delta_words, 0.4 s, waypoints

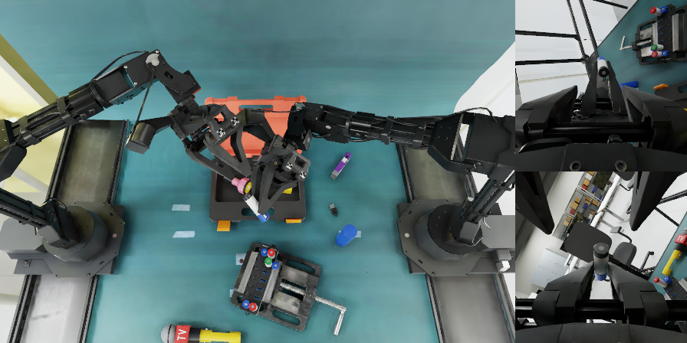R -4 552 185, -41 5 -91, -46 85 26, 15. L -47 505 236, 56 54 -63, -49 83 28, 60. Camera 873, -2 91 42, 100 2 0

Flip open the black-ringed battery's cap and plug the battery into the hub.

R right 1 up 15 away 5 cw 1 tipleft 2 close 15 L up 7 near 4 tipnear 1 ccw 1 open 1
